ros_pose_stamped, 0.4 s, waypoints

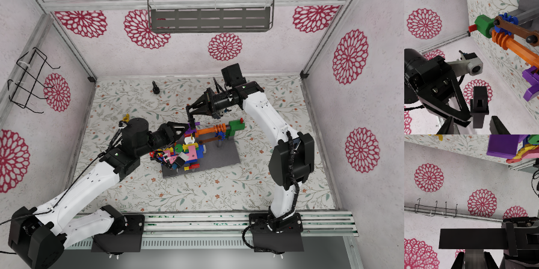R 368 5 262, -11 92 -37, -97 -18 -16, 15. L 295 36 258, 54 -77 -34, 7 44 -89, 35. Camera -42 -35 905, 44 1 -90, -1 -100 -2
right_pose: {position: {x: 0.3678, y: 0.0046, z: 0.2623}, orientation: {x: -0.664, y: 0.493, z: 0.386, w: 0.409}}
right_gripper: {position: 0.0148}
left_pose: {position: {x: 0.2946, y: 0.0363, z: 0.2579}, orientation: {x: -0.121, y: 0.810, z: -0.513, w: 0.256}}
left_gripper: {position: 0.0349}

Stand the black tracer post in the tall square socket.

right_pose: {position: {x: 0.3628, y: 0.0045, z: 0.2677}, orientation: {x: -0.663, y: 0.490, z: 0.389, w: 0.411}}
right_gripper: {position: 0.0000}
left_pose: {position: {x: 0.2948, y: 0.0363, z: 0.2583}, orientation: {x: -0.121, y: 0.809, z: -0.515, w: 0.254}}
left_gripper: {position: 0.0342}
